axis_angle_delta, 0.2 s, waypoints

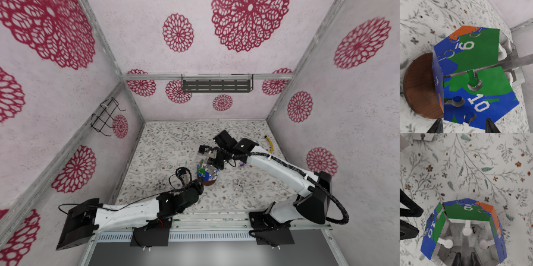R 238 8 197, 12 53 -84, 97 -22 0, 10. L 169 59 124, 74 -49 -46, 1 -68 73, 40. Camera -56 59 799, 64 0 -77, 0 -100 0

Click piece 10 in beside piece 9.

right position: -0.7 -0.9 -1.8; rotation: -0.79 0.62 0.00 4.6; gripper: 0.0
left position: 0.0 0.4 -0.1; rotation: 0.52 -0.85 -0.08 0.7; gripper: 0.0
